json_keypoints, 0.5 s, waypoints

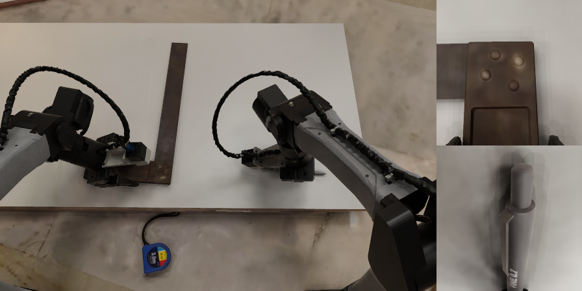R 282 -223 78, -3 -28 -96, 99 -13 1, 9. L 290 142 85, -7 -61 -79, -99 10 1, 59. Camera 53 -41 792, 38 0 -92, -3 -100 -1
{"right": {"points": [286.1, -189.8, 193.4, 268.1, -221.2, 78.1, 296.7, -225.0, 78.3]}, "left": {"points": [298.2, 215.1, 179.6, 251.2, 145.7, 85.2, 329.4, 137.8, 84.7]}}

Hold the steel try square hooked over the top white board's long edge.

{"right": {"points": [287.5, -190.0, 191.9, 274.3, -221.1, 76.3, 294.1, -223.6, 76.5]}, "left": {"points": [299.0, 215.9, 180.1, 277.7, 143.1, 86.0, 306.0, 140.3, 86.1]}}
